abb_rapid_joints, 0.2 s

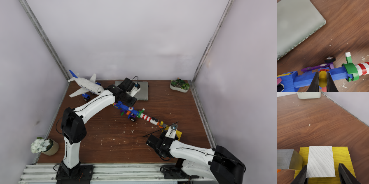R joints 55 64 22 -43 58 82, 200 -269 82, 73 -44 -52, -50 -87 3, 51. L joints -40 117 107 -51 0 1, 392 -22 165, 38 -32 -87, -65 -76 0, 14. Camera -120 -53 896, 63 -1 -78, -1 -100 1
T_ROB_R: MoveAbsJ [54.9,63.6,22.4,-43.3,57.6,81.7], vmax, fine, tool0;
T_ROB_R: g_MoveTo 51.3;
T_ROB_L: MoveAbsJ [-40.0,117.0,107.4,-51.4,0.3,1.1], vmax, fine, tool0;
T_ROB_L: g_MoveTo 14.0;

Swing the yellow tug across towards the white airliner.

T_ROB_R: MoveAbsJ [54.4,62.2,22.0,-41.0,56.7,80.1], vmax, fine, tool0;
T_ROB_R: g_MoveTo 52.1;
T_ROB_L: g_MoveTo 13.2;
